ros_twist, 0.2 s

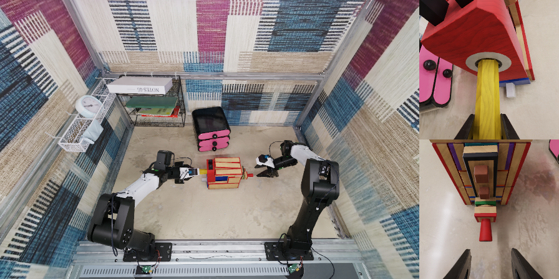R 349 -218 77, -3 78 -63, 100 4 0, 46. L 327 120 112, 34 -75 -57, -88 -4 -48, 25. Camera -105 47 911, 63 -1 -78, -1 -100 1

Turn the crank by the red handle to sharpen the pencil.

right_twist: {linear: {x: -0.003, y: -0.001, z: -0.001}, angular: {x: 0.00, y: 0.00, z: 0.00}}
right_gripper: {position: 0.045}
left_twist: {linear: {x: 0.000, y: 0.000, z: 0.000}, angular: {x: 0.00, y: 0.00, z: 0.00}}
left_gripper: {position: 0.000}
